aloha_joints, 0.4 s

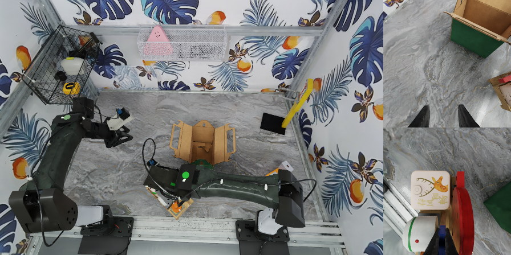R joints 78 93 80 -54 14 26, 118 59 174, 30 32 -90, 76 -65 2, 7. L joints 6 78 72 -63 40 58, 299 226 232, 34 -61 -72, -86 -51 2, 35. Camera -116 -43 903, 56 3 -83, 3 -100 -1
[0.108, 1.360, 1.262, -1.100, 0.696, 1.004, 0.38, 1.364, 1.625, 1.394, -0.944, 0.242, 0.454, 0.08]

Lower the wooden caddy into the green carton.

[0.108, 1.360, 1.262, -1.100, 0.696, 1.004, 0.39, 1.357, 1.677, 1.862, -1.318, 0.256, 0.450, 0.00]
